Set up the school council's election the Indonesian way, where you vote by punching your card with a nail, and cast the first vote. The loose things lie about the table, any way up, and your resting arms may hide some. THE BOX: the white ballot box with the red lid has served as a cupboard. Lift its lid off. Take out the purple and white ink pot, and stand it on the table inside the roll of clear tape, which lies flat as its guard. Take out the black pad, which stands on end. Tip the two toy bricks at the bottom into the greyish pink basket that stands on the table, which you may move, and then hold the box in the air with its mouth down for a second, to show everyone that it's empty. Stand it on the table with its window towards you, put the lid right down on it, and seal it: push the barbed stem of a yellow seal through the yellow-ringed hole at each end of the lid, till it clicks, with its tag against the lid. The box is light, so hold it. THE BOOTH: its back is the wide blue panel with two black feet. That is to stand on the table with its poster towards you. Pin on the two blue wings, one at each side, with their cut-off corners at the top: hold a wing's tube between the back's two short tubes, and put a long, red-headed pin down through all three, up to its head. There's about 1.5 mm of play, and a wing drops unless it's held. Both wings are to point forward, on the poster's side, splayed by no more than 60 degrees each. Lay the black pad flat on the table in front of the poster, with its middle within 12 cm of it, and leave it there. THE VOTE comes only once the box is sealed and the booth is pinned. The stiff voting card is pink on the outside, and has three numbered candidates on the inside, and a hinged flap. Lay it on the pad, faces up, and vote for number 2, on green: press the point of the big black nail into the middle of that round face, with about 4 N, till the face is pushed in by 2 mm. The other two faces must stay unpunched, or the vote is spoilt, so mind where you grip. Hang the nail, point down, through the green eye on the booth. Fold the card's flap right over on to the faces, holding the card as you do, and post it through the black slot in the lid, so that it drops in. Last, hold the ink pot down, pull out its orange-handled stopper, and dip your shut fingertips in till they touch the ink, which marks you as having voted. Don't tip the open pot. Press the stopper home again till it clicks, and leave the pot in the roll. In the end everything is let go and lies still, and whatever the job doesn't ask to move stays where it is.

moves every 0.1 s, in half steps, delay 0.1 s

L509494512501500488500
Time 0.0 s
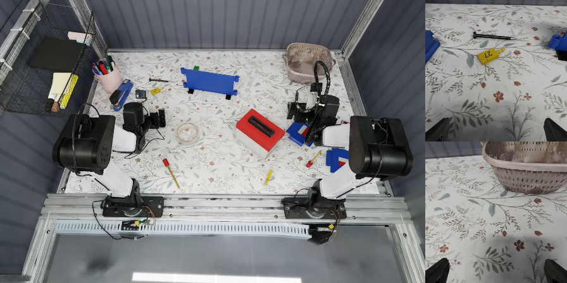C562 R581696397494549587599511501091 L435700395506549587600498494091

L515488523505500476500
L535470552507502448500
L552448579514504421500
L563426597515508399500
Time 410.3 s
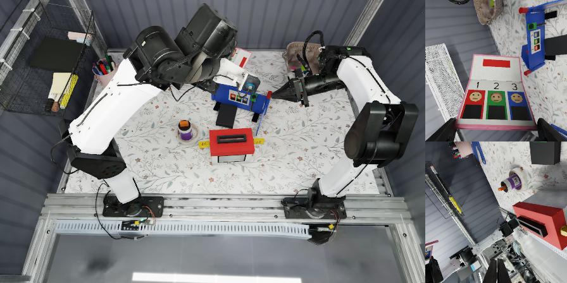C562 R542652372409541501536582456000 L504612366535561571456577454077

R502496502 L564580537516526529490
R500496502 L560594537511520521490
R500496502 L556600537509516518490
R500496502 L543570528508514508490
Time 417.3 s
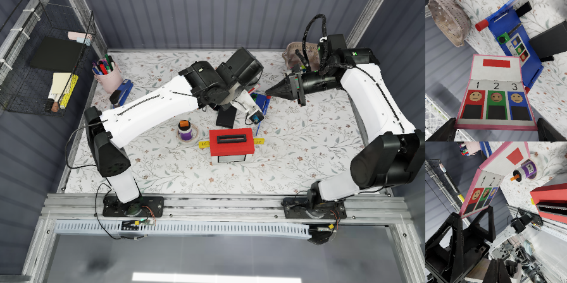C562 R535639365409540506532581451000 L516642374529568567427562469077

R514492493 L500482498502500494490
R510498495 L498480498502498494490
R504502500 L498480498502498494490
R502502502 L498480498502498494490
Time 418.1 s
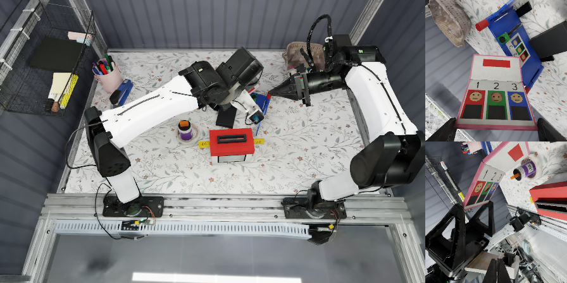C562 R537638364408540506533582453000 L516642374529568567427562469077

R500502506 L498480498502498494490
R500502506 L498480498502498494490
R500502506 L498480498502498494490
R500502506 L498482498502500494490
R500502506 L498484498
R500502506 L498484498
R500502504 L498484498
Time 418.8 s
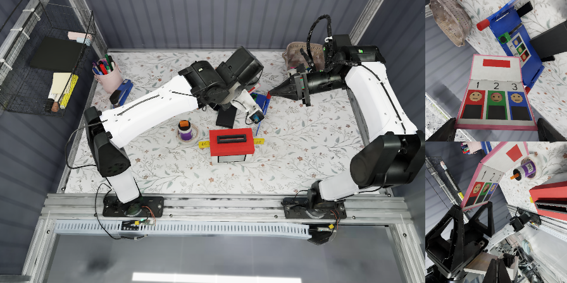C562 R537638364408540505533582453000 L516642374529568567428562469077

L498484498
L498484498
L498484498
L498484498
L498486498
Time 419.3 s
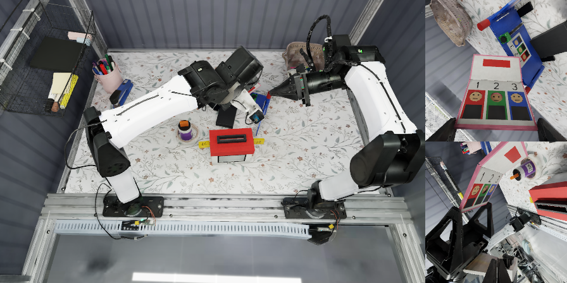C562 R537638364408540505533582453000 L516641374530568567428562469077

L500492500
hold
hold
hold
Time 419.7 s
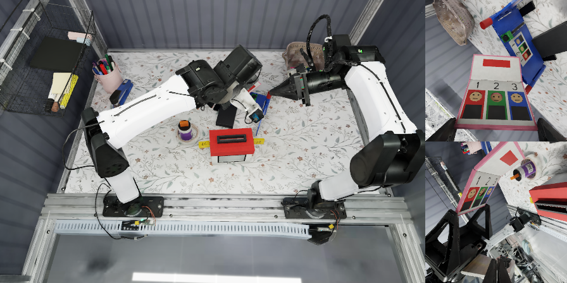C562 R537638364408540506533582453000 L516640373531567568429563470077

hold
hold
R496502502
R490504503
R476506507
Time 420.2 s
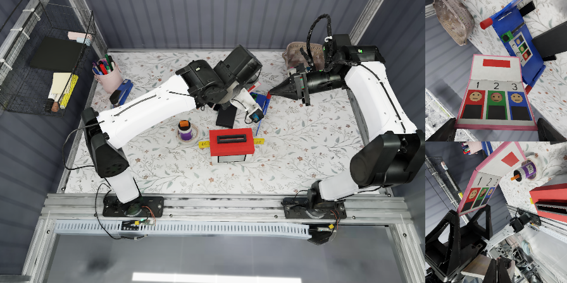C562 R537638365408540506533583454000 L516640373531567568429563470077

R465512512
R453516512
R451520515
R447518521
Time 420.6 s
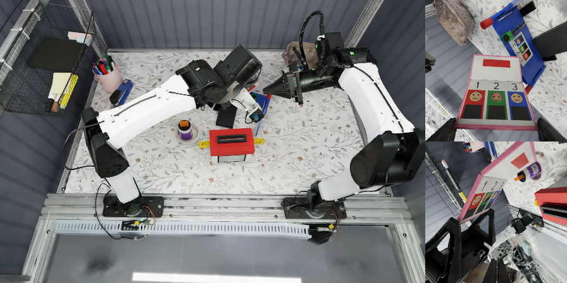C562 R532639367408538504532583455000 L516640373531567568429564470077

R443520525498506496500
R457516526500508496500
R477514527500508496500
R494518532500508496500
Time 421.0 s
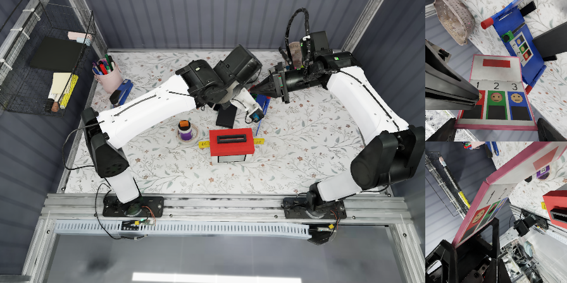C562 R524640369407538503532583455000 L516640373531567568429564470077

R496524532498506494500
R498526534498506494500
R500520532500506494500
R501512528502506496500
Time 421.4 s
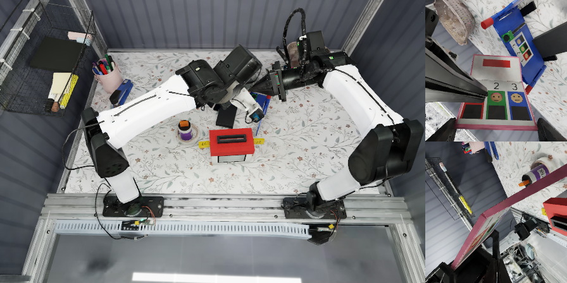C562 R523643372407538503532582453000 L516640373531567568429564470077

R501508526502504496500
R501504520504504496500
R501502516504504496500
R502498508504504496500
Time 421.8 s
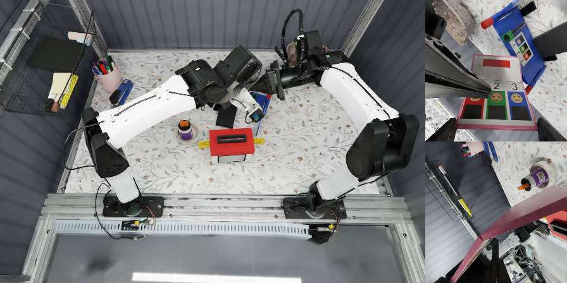C562 R523644374408538503532582453000 L516640373531567568429564470077

R504498504504504496500
R506494496504504496500
R507490488504504496500
R511484473504504496500
R512480459504504496500
R530482454502504496500
R544490458498504494500
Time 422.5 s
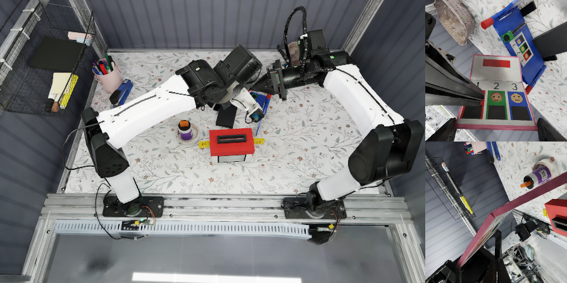C562 R523641372407537505531584455000 L516640373531567568429564470077

R539500470496504494500
R535500470496500496500
R529492470
R531488472
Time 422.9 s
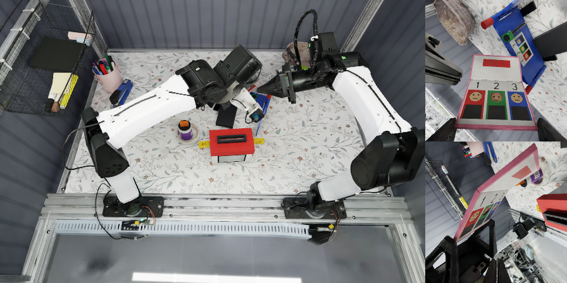C562 R530641369408539507532582453000 L516640373531567568429564470077

R529484476
R521486477
R513488479
R513490481
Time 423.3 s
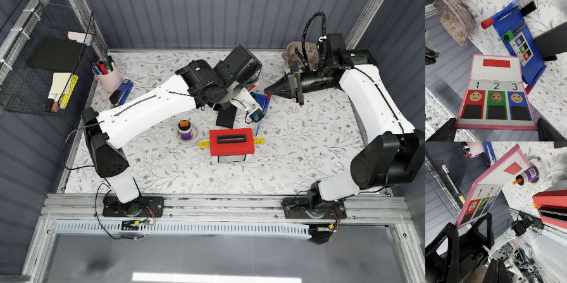C562 R534640367408539507532583453000 L516640373531567568429564470077

R513490483
R515492485
R513494485
R507496488
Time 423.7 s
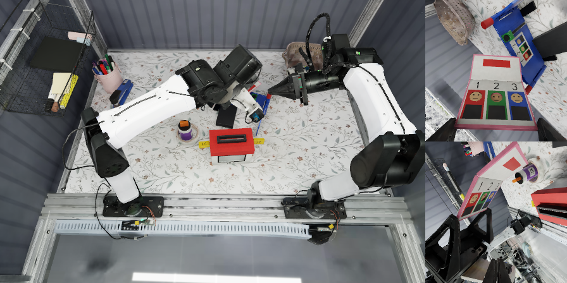C562 R537638366408539507532583455000 L516640373531567568429564470077

R501498490
R500498492
R500498494
R500498496
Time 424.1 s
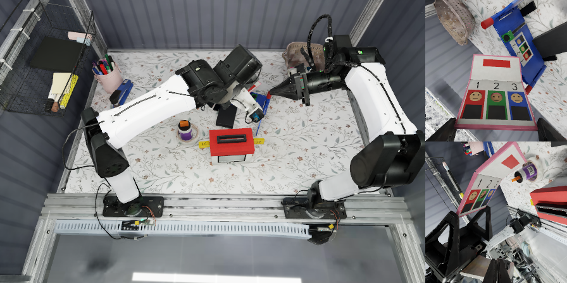C562 R537638365408539507532583455000 L516640373531567568429564470077

hold
hold
R500498496
R500498496
